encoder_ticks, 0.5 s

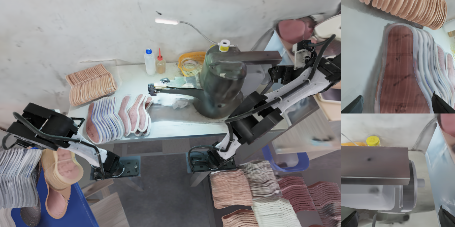R joints -64 91 95 -61 -48 -49, 273 -492 319, 83 0 -55, 0 -100 0, 92. L joints 69 104 55 -52 54 49, 216 412 73, 72 -38 -58, 14 -74 66, 77. Camera -187 -16 838, 49 -3 -87, -7 -100 0
1319,3082,3130,1350,1503,1492,92,2837,3226,2669,1454,2664,2611,77

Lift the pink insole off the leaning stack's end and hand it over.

1319,3082,3130,1350,1503,1492,92,2835,3236,2668,1453,2692,2616,76
